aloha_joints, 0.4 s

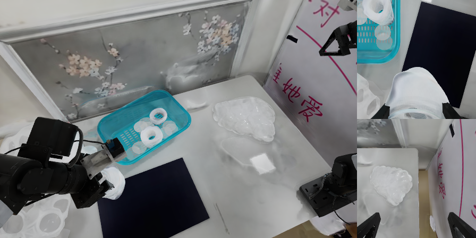R joints -13 75 98 -83 -7 -10, 274 -448 329, 52 0 -86, -1 -100 -1, 95. L joints -31 72 57 -56 16 39, 207 227 154, 13 -39 -91, -95 -30 -1, 52. Camera -12 114 655, 54 -20 -82, -35 -94 0
[-0.543, 1.259, 1.001, -0.980, 0.271, 0.675, 0.55, -0.233, 1.313, 1.718, -1.447, -0.119, -0.182, 1.00]

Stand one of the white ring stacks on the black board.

[-0.613, 1.112, 0.743, -0.875, 0.248, 0.588, 0.50, -0.233, 1.313, 1.718, -1.447, -0.119, -0.182, 1.00]
